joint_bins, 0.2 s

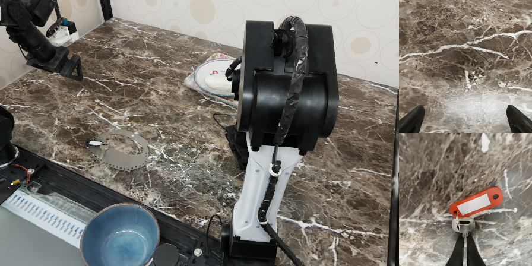R joints 20 94 50 -46 1 65, 241 -216 13, 0 0 -100, -69 -72 0, 6. L joints 8 69 42 -39 3 6, 269 335 86, 41 1 -91, 2 -100 0, 94. Camera -226 -319 592, 63 30 -71, 44 -90 1

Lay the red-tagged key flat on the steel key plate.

128 121 134 116 128 128 0 128 128 128 128 128 128 255
